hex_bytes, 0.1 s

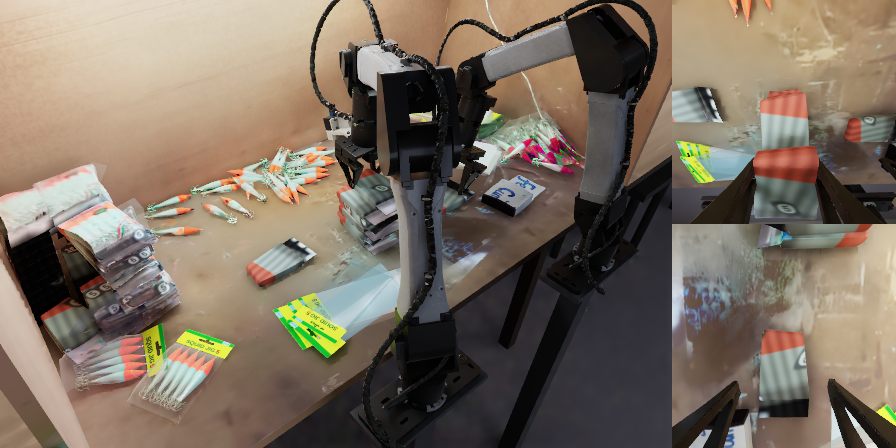R 233 642 904, -25 94 -23, -67 0 74, 88. L 51 569 813, -2 100 6, 80 -2 61, 55. Camera 705, 0 65 76, 100 1 0

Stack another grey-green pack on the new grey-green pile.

8008008008008008000DC8008008007FE7F980C85E
